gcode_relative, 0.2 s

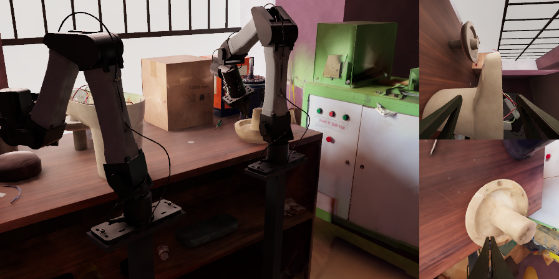R 255 -394 98, -5 -42 -91, -41 -82 40, 4. L 375 247 197, 60 -80 -1, 0 -2 100, 91. Camera -697 708 488, 68 -66 -32, -70 -72 0

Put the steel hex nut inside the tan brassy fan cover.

T1 G91 G1 X-0.3 Y-4.3 Z-12.6 A0.0 B0.2 C-0.2 S0.0
T2 G91 G1 X0.0 Y0.0 Z0.0 A0.0 B0.0 C0.0 S92.2
